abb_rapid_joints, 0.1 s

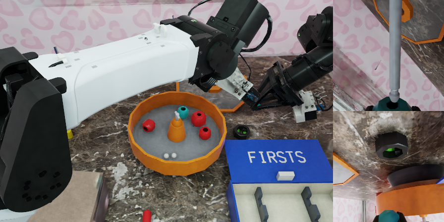R joints -3 122 98 -66 -42 100, 414 -218 98, 4 68 -74, -98 18 11, 16. L joints -51 132 124 -36 -35 98, 452 -97 188, 81 -8 -57, -39 65 -65, 34. Camera -56 19 543, 71 -4 -70, -6 -100 0
T_ROB_R: MoveAbsJ [-3.3,122.1,98.0,-65.7,-42.2,99.7], vmax, fine, tool0;
T_ROB_R: g_MoveTo 15.5;
T_ROB_L: MoveAbsJ [-50.9,132.3,123.9,-36.4,-35.4,98.0], vmax, fine, tool0;
T_ROB_L: g_MoveTo 34.0;

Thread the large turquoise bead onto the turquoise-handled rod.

T_ROB_R: g_MoveTo 0.3;
T_ROB_L: g_MoveTo 22.6;
